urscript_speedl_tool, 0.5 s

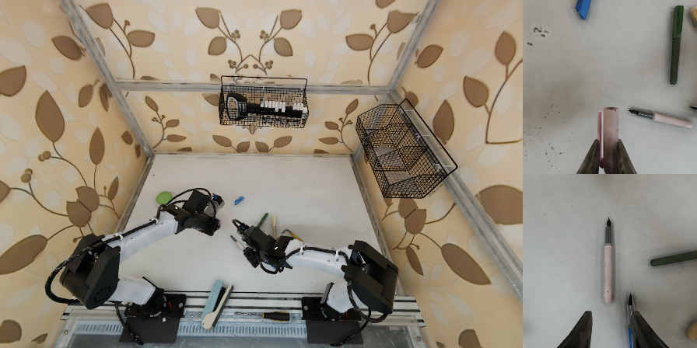R -34 836 306, -40 85 35, 70 3 71, 37. L -177 821 398, 36 89 28, 85 -19 -50, 17. Camera 902, 1 77 63, 100 -1 0

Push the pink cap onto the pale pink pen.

speedl(in_tool([-0.042, -0.002, 0.046, -0.01, -0.05, -0.03]), a=5) # right
rq_move(155) # right
speedl(in_tool([0.000, 0.001, 0.002, 0.00, 0.00, -0.01]), a=5) # left
rq_move(255) # left
